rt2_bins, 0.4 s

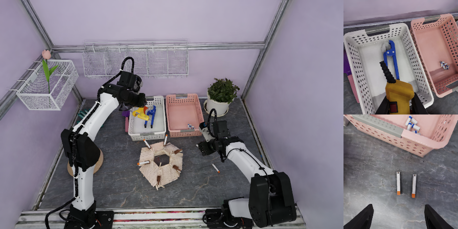R 313 -232 86, 47 23 -85, 45 -89 0, 72. L 500 91 217, 51 -32 -80, -26 -94 21, 29. Camera -136 -53 874, 64 -1 -77, -2 -100 0

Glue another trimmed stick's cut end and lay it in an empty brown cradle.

0 131 129 111 129 128 128 60 128 128 128 128 128 128 255
